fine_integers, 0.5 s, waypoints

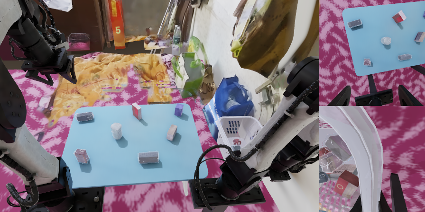R 86 -425 23, 16 3 -99, -99 1 -16, 15. L 267 240 330, 21 -18 -96, -13 -98 15, 70. Camera -219 15 670, 72 -10 -68, -10 -99 4
8562,-42529,2312,-21133,21305,-1440,1499,26694,23982,33044,29509,-1693,3290,6950

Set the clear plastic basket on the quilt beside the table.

8164,-42712,-9510,-21266,21395,-1600,0,26696,23975,33044,29509,-1697,3290,7007
